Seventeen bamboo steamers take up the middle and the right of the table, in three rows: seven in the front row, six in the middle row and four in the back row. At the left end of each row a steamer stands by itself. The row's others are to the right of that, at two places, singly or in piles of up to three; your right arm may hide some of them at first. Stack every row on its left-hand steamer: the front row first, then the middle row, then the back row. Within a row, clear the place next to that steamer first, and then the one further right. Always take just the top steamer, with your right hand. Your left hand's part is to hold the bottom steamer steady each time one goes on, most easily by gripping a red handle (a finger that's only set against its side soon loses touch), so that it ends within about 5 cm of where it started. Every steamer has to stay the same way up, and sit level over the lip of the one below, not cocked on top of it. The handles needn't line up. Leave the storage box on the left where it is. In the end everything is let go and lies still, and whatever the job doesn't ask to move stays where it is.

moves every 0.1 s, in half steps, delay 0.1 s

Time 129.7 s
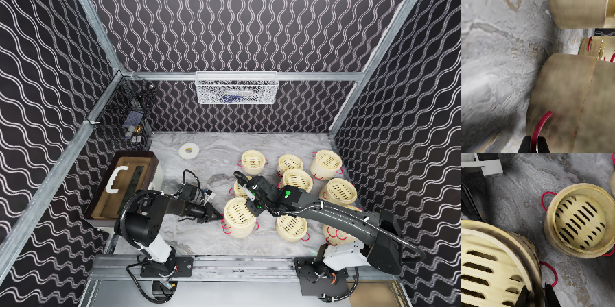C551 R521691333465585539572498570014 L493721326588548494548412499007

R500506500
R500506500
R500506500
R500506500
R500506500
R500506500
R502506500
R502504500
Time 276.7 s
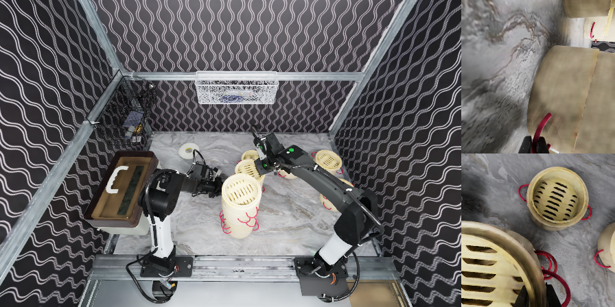C551 R536680370481586547591498540015 L503721361588548508547412507006

hold
hold
hold
hold
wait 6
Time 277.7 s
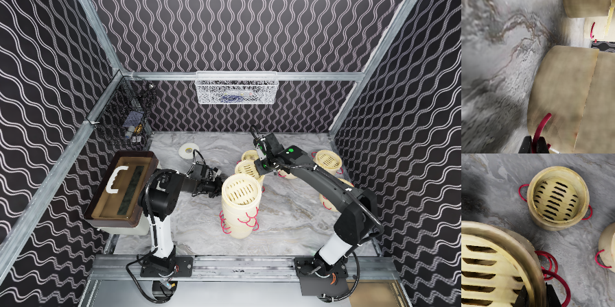C551 R536681371481586547591498540015 L503721361588548508547412507006

hold
hold
R502500498500500498526
R502500498500500498526
R502500498500500498521
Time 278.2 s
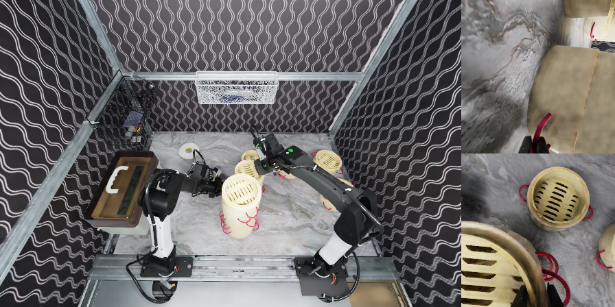C551 R535681371481586547591498540037 L503721361588548508547412507006

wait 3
R504480497500500500500
R503462495500500502500
R503428495505500503500
R504398497509500507500
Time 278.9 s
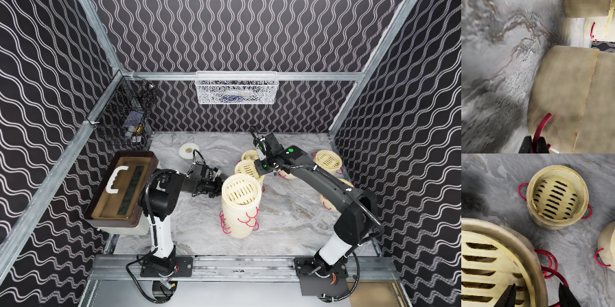C551 R536678370482586547592497540038 L503721361588548508547412507006

R531406489507510507500
R561430476505520503500
R578456470500526500500
R591480474498530500500
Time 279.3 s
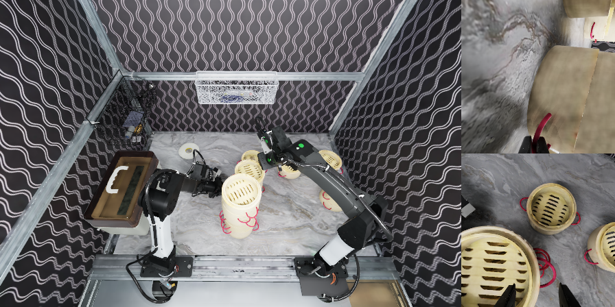C551 R540664368481582553594499535038 L503721361588548508547412507006

R597504475496532499500
R601520474493534497500
R599520475496534499500
R596516477498534500500
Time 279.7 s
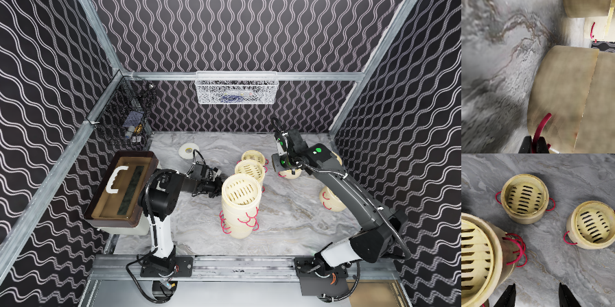C551 R553665365489583555598499522038 L503721361588548508547412507006

R596514477500534500500
R594512481500534502500
R592514482502534502500
R593516484502534502500
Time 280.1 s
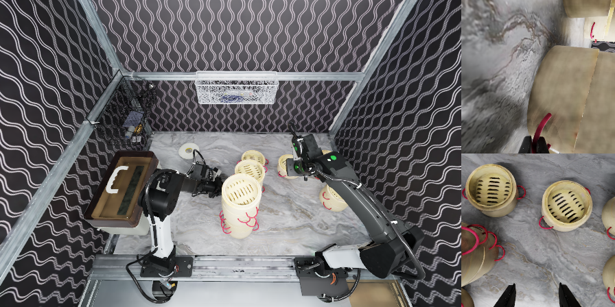C551 R570668360499584555600499502038 L503721361588548508547412507006

R589516484502534502500
R587514487504534501500
R587514487504532501500
R589514484504532499500
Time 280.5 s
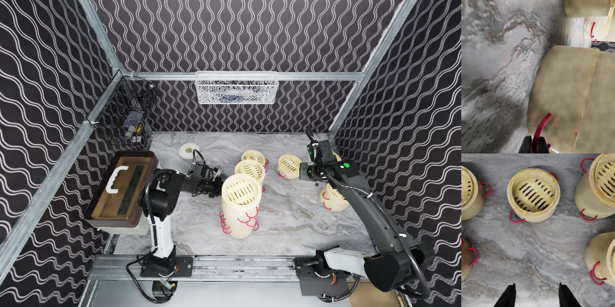C551 R584672355509584554599499485038 L503721361588548508547412507006

R589514486504532499500
R587514487504532499500
R587516487504530501500
R587516487504530501500
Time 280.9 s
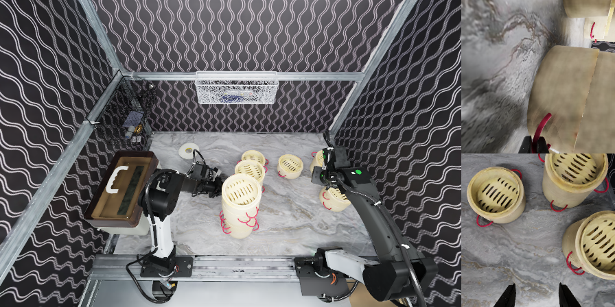C551 R599675352519584551594499467038 L503721361588548508547412507006

R587516487506528501500
R581516487504526501500
R579518488504524501500
R579518490504522501500
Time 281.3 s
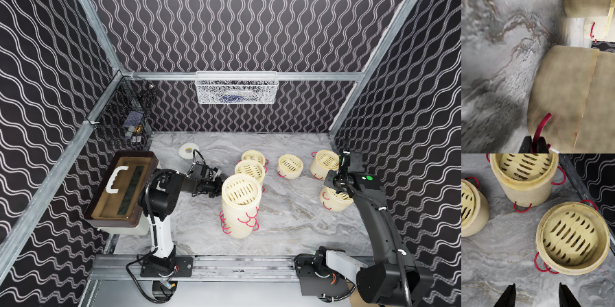C551 R614678348529583547586499449038 L503721361588548508547412507006

R579520490506522501500
R579520490506522501500
R579518490506522501500
R574518495506520501500
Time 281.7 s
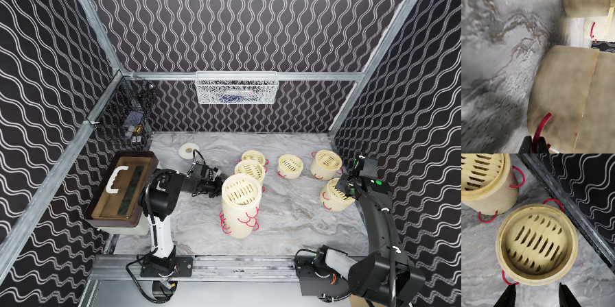C551 R628682343537583542576499435038 L503721361588548508547412507006

R566522498504518501500
R555526502502514502500
R541524504502510502500
R528524508
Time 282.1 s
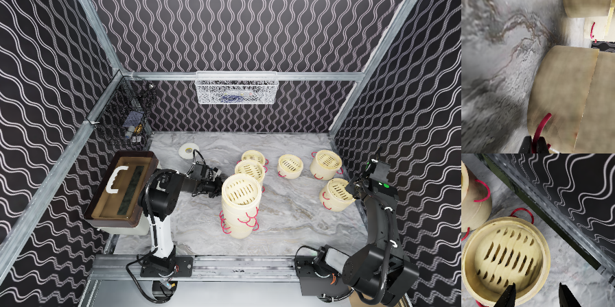C551 R637685341542582538568500427038 L503721361588548508547412507006

R518526509500500502500
R514528510
R512528510499500504500
R511526508
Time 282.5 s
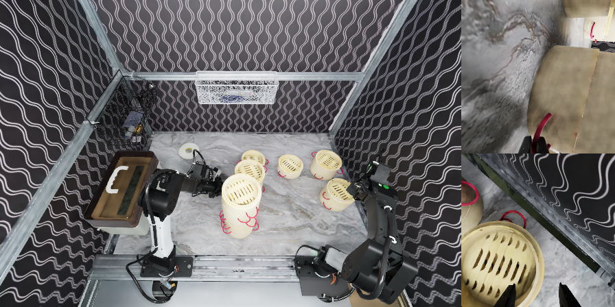C551 R639688341542583537567500426038 L503721361588548508547412507006

R509520509
R509520507
R507522509499498504500
R505522507
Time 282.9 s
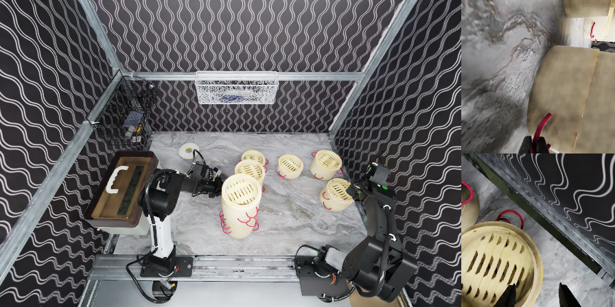C551 R640690341542583537566500425038 L503721361588548508547412507006

R505518507
R503514506
R503510508
R503510506
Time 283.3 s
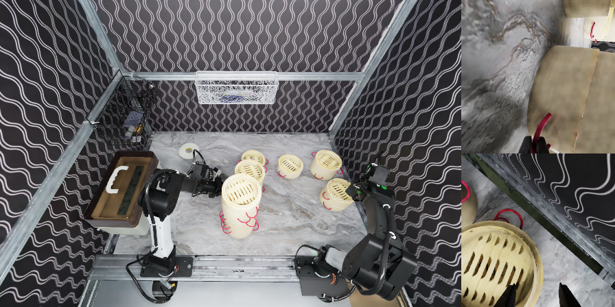C551 R640691341542583537566500425038 L503721361588548508547412507006

R503510506
R503510506
R503510506
R503510506
R503508506
R503504504
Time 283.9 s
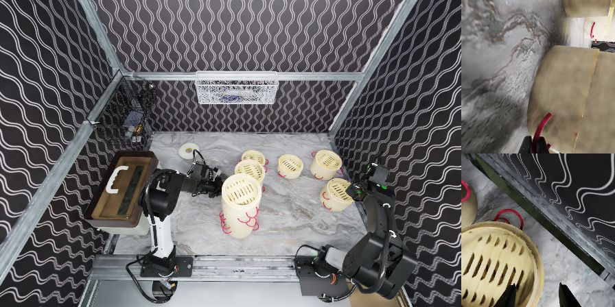C551 R640692342541584537567500426038 L503721361588548508547412507006

hold
hold
hold
R507516503
R513534506
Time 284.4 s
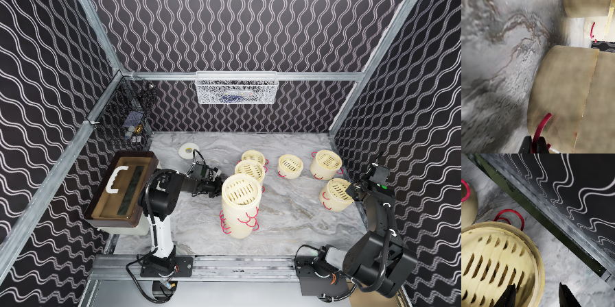C551 R641693342540584537567500426038 L503721361588548508547412507006

R515546508
R516546510
R514532514
R513524518505500495500
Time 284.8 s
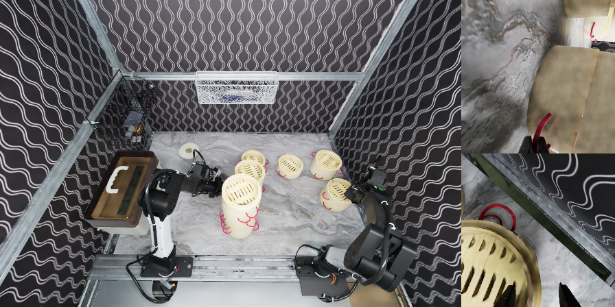C551 R642700342539585535567499426038 L503721361588548508547412507006

R511516517505500495500
R508514513
R506508511
R505506507
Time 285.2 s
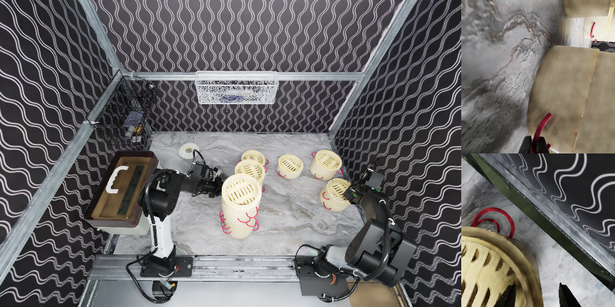C551 R644704344540584536567500426038 L503721361588548508547412507006

R503502506502500500462
R500502502500500500462
R500502500500500500481
R500502498498500500485
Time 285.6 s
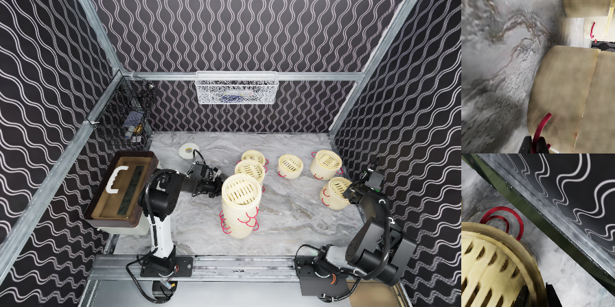C551 R644704345540583537567501426016 L503721361588548508547412507006

R500502498498500500485
R500502498498500500485
R500488500500500500490
R502476502502500498490
R501450506504498497490
R500424510507498495490
R471404519507486495490
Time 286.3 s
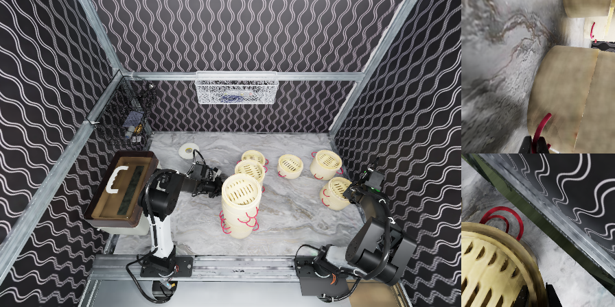C551 R644702345540584537568500426016 L503721361588548508547412507006

R441394525509474495490
R417406525507466495490
R410422520504464497490
R413438515502468500490
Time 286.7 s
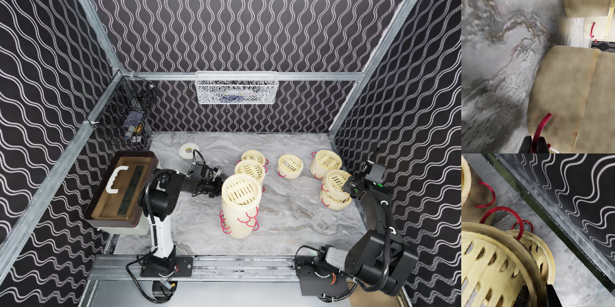C551 R634689349537581546578500437016 L503721361588548508547412507006

R417442515502470500490
R418438517504470499490
R418434517506470497490
R418432517506470497490
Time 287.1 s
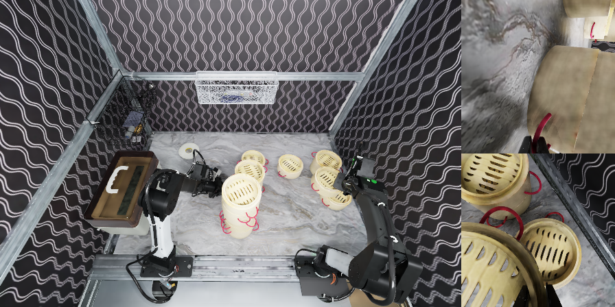C551 R621684352528582550587500451016 L503721361588548508547412507006

R417434515506470497490
R419436515506470499490
R419438513506472499490
R419438513506472499490
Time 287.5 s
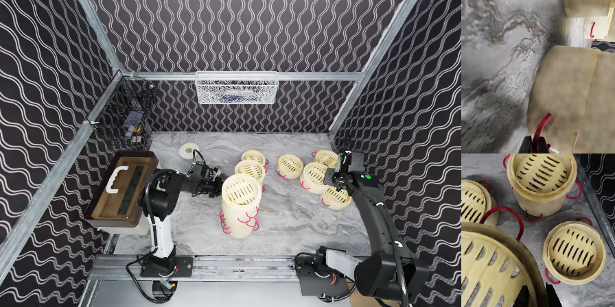C551 R608678355519581555595500468016 L503721361588548508547412507006

R419440513506472499490
R421442514506474499490
R422448516504474497490
R422450516504474497490
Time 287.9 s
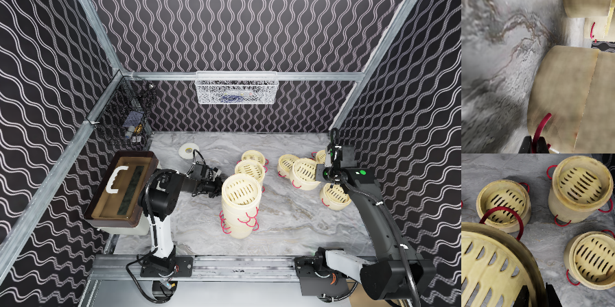C551 R594671358508580559599501485016 L503721361588548508547412507006

R424450516504474497490
R424448516504474499490
R424448516506474497490
R422448516506474499490
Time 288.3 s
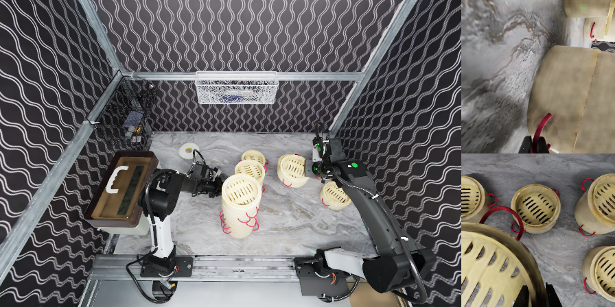C551 R580666361499580560600501501016 L503721361588548508547412507006

R419450515506472499490
R422450516504472499490
R419450515504472499490
R415452515504470499490
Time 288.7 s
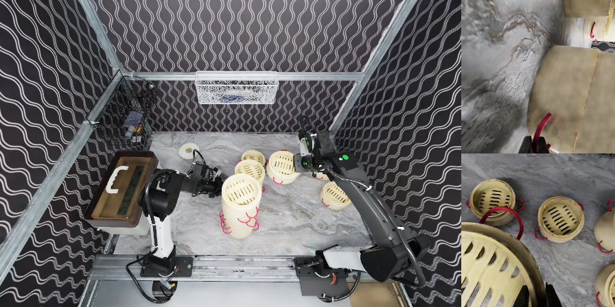C551 R568660365491579560599499516016 L503721361588548508547412507006

R415454511504470501490
R413456511504468501490
R413456511504468501490
R411458512504468501490
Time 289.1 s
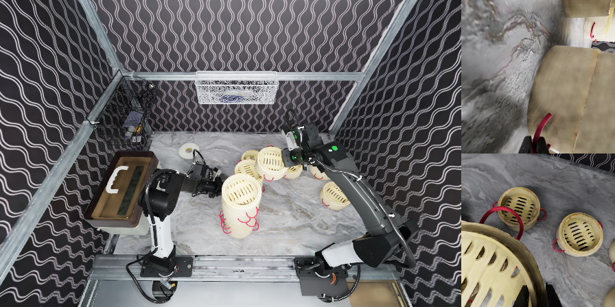C551 R554656368482579559595498532016 L503721361588548508547412507006

R409464512503466504490
R409470512503466504490
R421476510502470502490
R440498505500478502490
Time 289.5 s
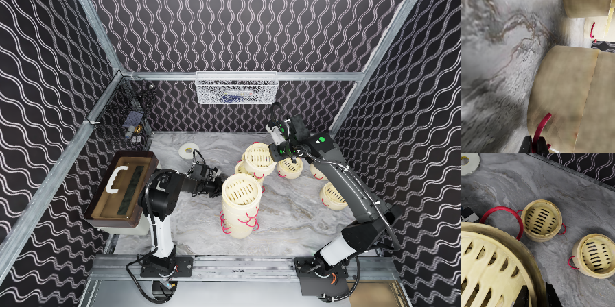C551 R541653372473578556589498546016 L503721361588548508547412507006

R460514502498484500490
R474522502498490502490
R478526503498492502490
R479526505498494502490
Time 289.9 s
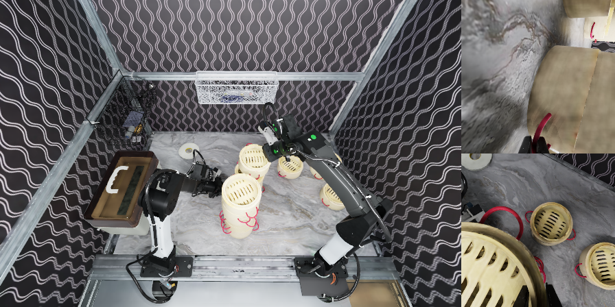C551 R538657372471580552586498551016 L503721361588548508547412507006

R479512505
R481506507503496504490
R481504507503498504490
R483506505
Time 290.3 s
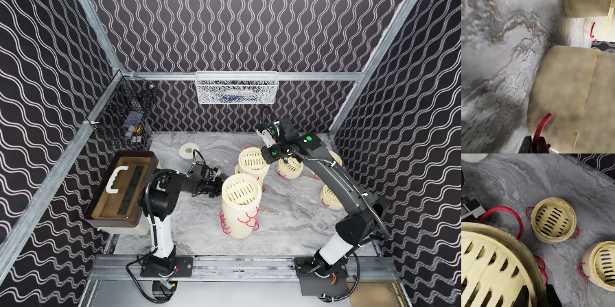C551 R537660372471581551586498552016 L503721361588548508547412507006

R483508505
R482506503
R482502503
R483498505
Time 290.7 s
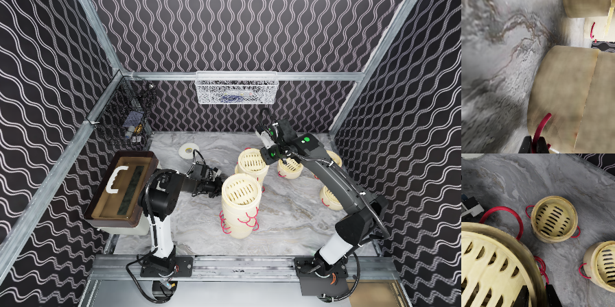C551 R537663373472582550586498552016 L503721361588548508547412507006

R484498504
R484494502
R486494502
R486492502
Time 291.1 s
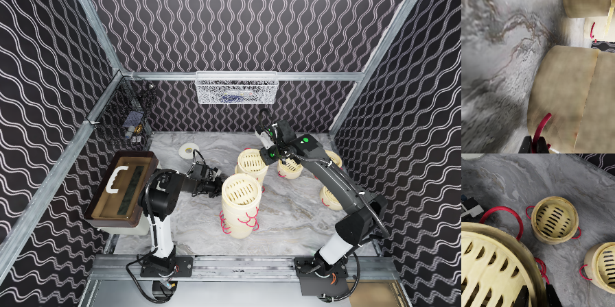C551 R537663373472581551586498552016 L503721361588548508547412507006

R486492500
R486492500
R486492500
R486492500
R486492500
R486492500
R488492500
R492494501
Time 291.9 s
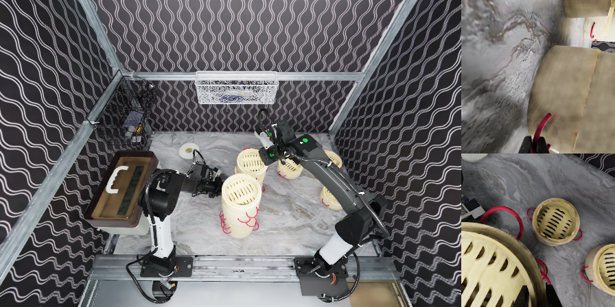C551 R535663373471581551585498552016 L503721361588548508547412507006

R496496501
R498496500
hold
hold
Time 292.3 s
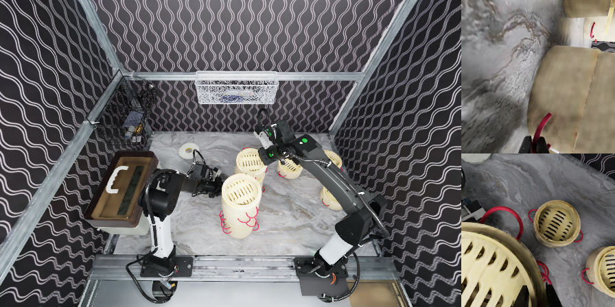C551 R535663373470580551585498553016 L503721361588548508547412507006

R500502498498500500490
R499506496
R499510496496500499490
R499514494
R499514494495500497490
R499518494495500497490
R499518496495500497490
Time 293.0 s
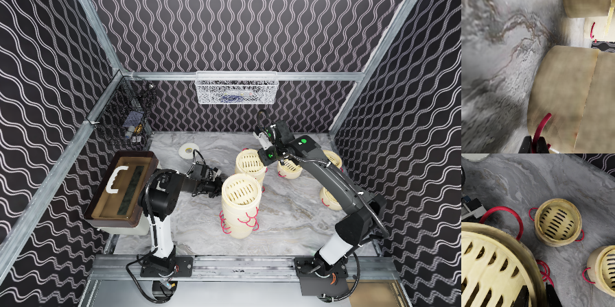C551 R535664373470581551585498553016 L503721361588548508547412507006

R502520498495502497490
R502520500495502497490
R502518500495502497490
R502518502495502497490
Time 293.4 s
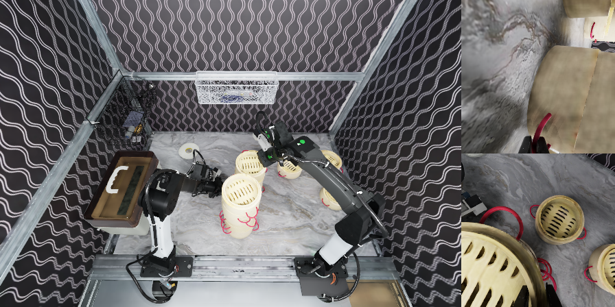C551 R535666372471582549585498553016 L503721361588548508547412507006

R502518502495502497490
R502520502495502495490
R502520502495502495490
R502518500495502497490
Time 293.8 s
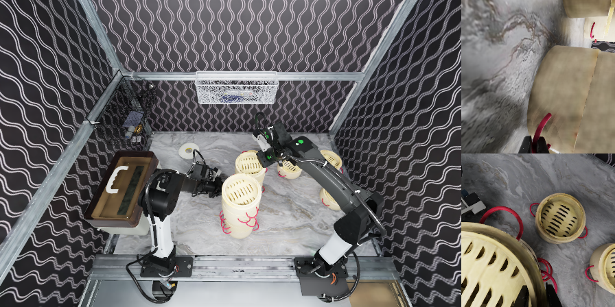C551 R534668373472583548585498553016 L503721361588548508547412507006

R504512499
R504508499
R504506499
R504506499
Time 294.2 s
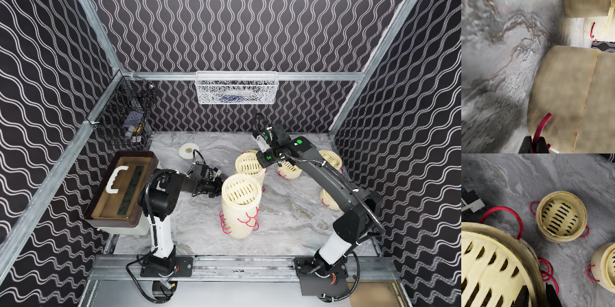C551 R534669372472584547585498553016 L503721361588548508547412507006

R504506499
R504506499
R504506499
R504506499
R504506499
R504504499
R504504499
R504504499
R504504499
R502504500
R502504500
R502504500
R502504500
R502504500
R502504500
R502504500
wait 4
R502502500500500498525
R502502500500500498525 L500502500
R504484497500500500522
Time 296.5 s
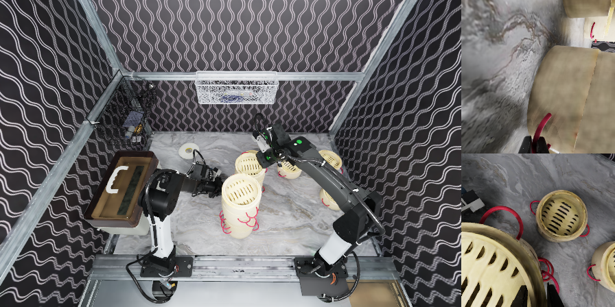C551 R534669372472584547585498553027 L503721361588548508547412507006

R505464495502500500500
R507434493504500501500
R509408491509500503500
R510422488507500503500
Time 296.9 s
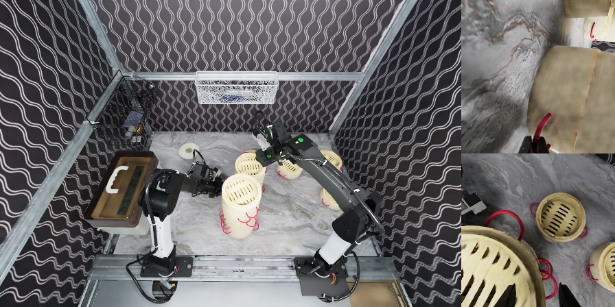C551 R534662373471582549585498553038 L503721361588548508547412507006

R539450478502508500500
R568474469498516498500
R582476465498520498500
R598478465502524500500
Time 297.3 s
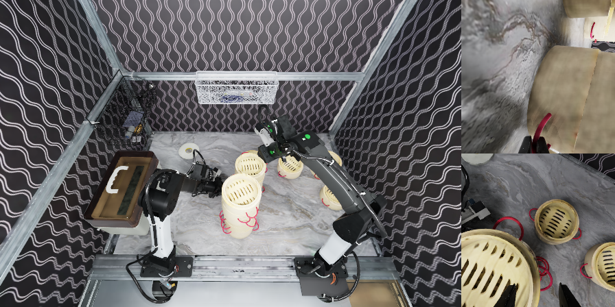C551 R539658371473582550587499549038 L503721361588548508547412507006

R600484466506526501500
R600500468506528501500
R596504477509528503500
R593502484511528504500
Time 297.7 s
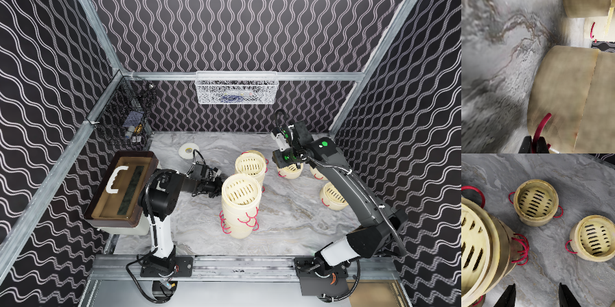C551 R554661365481583552593498537038 L503721361588548508547412507006

R591500486513526504500
R589500486513526504500
R587502487514526502500
R585504487512526502500
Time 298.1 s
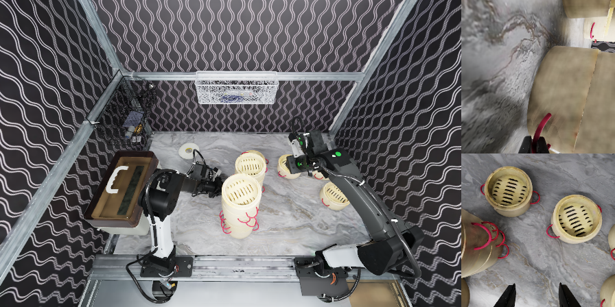C551 R568666363488582555597499523038 L503721361588547508547412507006

R587506487512526502500
R587506487512526502500
R585508485512524502500
R583508485514522502500
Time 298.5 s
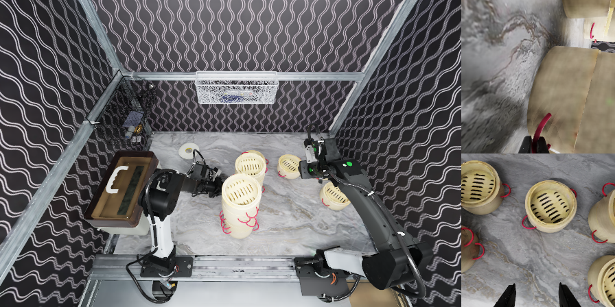C551 R582671360497582557600499508038 L503721361588547508547412507006

R581508485514522500500
R579510486512520500500
R575510486512518500500
R577512486512518500500
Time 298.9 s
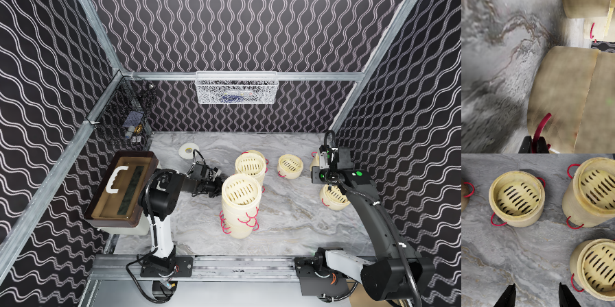C551 R597677357506581558600498492038 L503721361588547508547412507006

R575512486512518500500
R575510488514516500500
R573510489514516498500
R573512489514516498500
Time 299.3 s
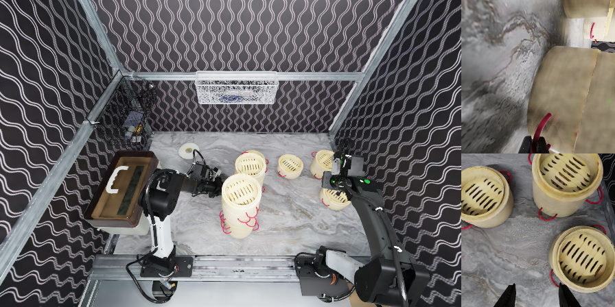C551 R610683353514580558597499477038 L503721361588547508547412507006

R573510491514514498500
R574510493514516496500
R574510493514516496500
R574514493512514496500
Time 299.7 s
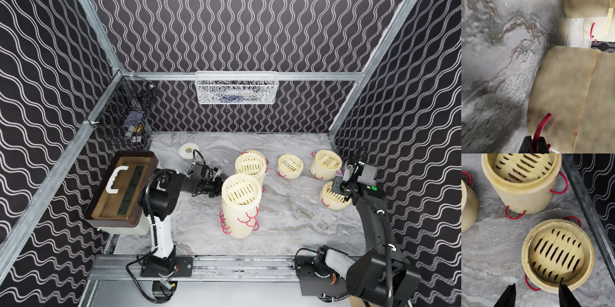C551 R623688350522579557593499464038 L503721361588547508547412507006

R576520492512516496500
R576524494510516496500
R570524497509514495500
R563518500509512495500
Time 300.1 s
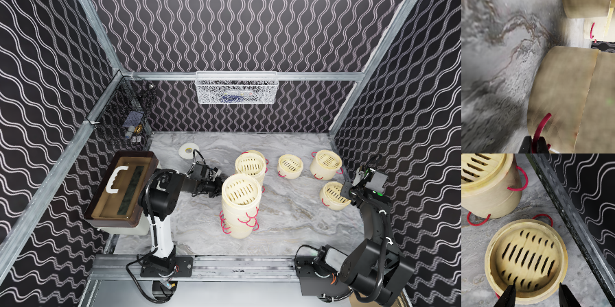C551 R636695347529579554588500452038 L503721361588547508547412507006

R553512502511508494500
R539506504509504495500
R525506506507500495500
R513508508506498497500
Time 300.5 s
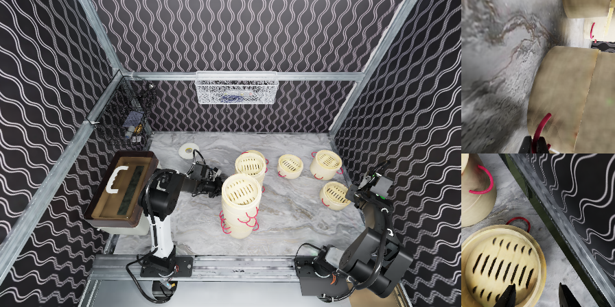C551 R642699346534578553585500447038 L503721361588547508547412507006

R509512505
R507512503
R507508503504498497500
R505502505
